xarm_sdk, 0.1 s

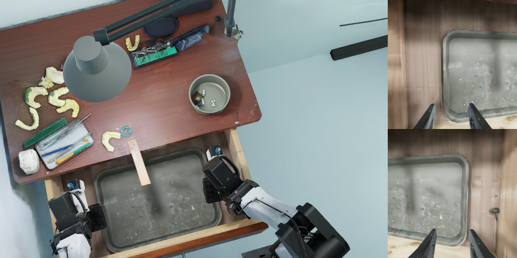R 249 -104 -8, 37 19 -91, -1 -98 -21, 42. L 260 244 -8, 38 -15 -91, -3 -99 15, 42. Camera 9 19 1354, 29 -8 -95, -27 -96 0
right.set_servo_cartesian([248.7, -103.5, -7.6, -167.0, -21.4, -5.4])
right.set_gripper_position(378)
left.set_servo_cartesian([259.8, 243.6, -7.7, 170.4, -22.2, 2.1])
left.set_gripper_position(375)

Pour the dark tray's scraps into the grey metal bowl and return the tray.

right.set_servo_cartesian([233.0, -109.1, 12.3, -169.8, -17.8, -5.0])
right.set_gripper_position(381)
left.set_servo_cartesian([240.2, 241.2, 13.1, 169.6, -17.8, 1.4])
left.set_gripper_position(379)
